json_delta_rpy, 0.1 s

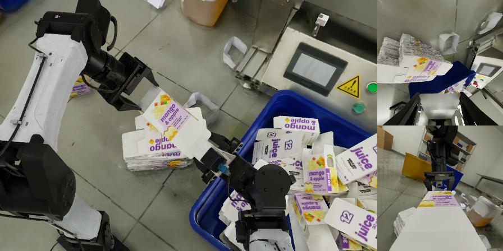R 278 155 244, 7 99 8, 91 -9 41, 32. L 304 306 217, 37 -39 -84, 89 -9 44, 63. Camera 59 -5 802, 37 28 -89, 61 -79 0

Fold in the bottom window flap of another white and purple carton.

{"right": {"position": {"x": -1.5, "y": -13.1, "z": -2.5}, "rotation": {"roll": -0.2, "pitch": -0.1, "yaw": -0.1}, "grip": 0.33}, "left": {"rotation": {"roll": 0.0, "pitch": -0.4, "yaw": 0.0}, "grip": 0.64}}
